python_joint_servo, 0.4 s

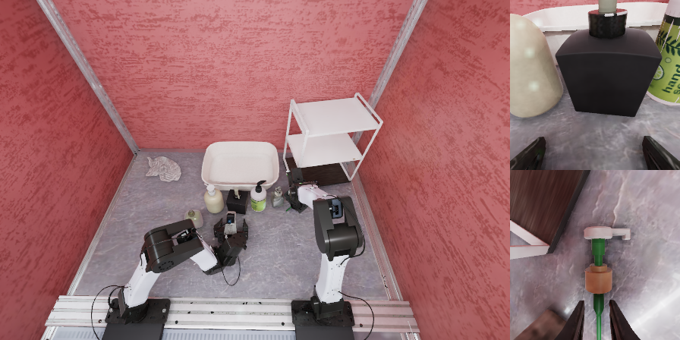R joints 10 111 68 -26 9 59, 421 -262 28, 38 -10 -92, -73 -64 -23, 24. L joints -60 127 44 53 -56 -23, 330 16 19, 96 0 -28, -1 -100 -4, 91. Camera -110 -89 898, 64 1 -77, 1 -100 0
right.servo_j([0.172, 1.945, 1.189, -0.447, 0.159, 1.030])
right.gripper.move(0.024)
left.servo_j([-1.046, 2.216, 0.776, 0.919, -0.981, -0.406])
left.gripper.move(0.091)

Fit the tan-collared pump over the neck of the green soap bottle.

right.servo_j([0.172, 1.979, 1.188, -0.425, 0.169, 1.036])
left.servo_j([-1.070, 2.155, 0.772, 0.944, -0.994, -0.392])
